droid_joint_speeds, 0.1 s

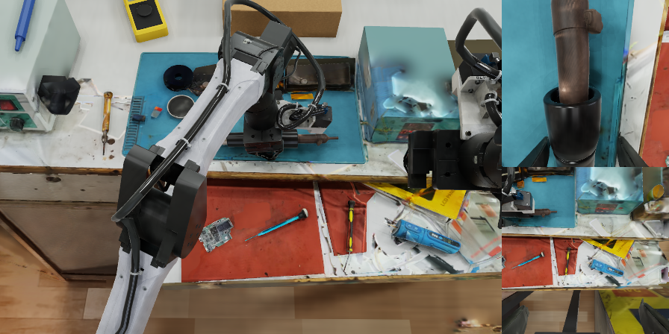R joints -13 78 99 -84 -5 -12, 278 -253 314, 46 0 -89, 1 -100 1, 92. L joints -26 144 137 -78 11 65, 440 -47 75, -1 -20 -98, -100 2 0, 55. Camera 6 -2 837, 45 -1 -89, 0 -100 1

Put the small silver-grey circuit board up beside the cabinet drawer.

[0.00, 0.00, 0.00, 0.00, 0.00, 0.00, 0.00, 0.00, -0.19, 0.12, -0.11, 0.00, 0.01, 0.39]
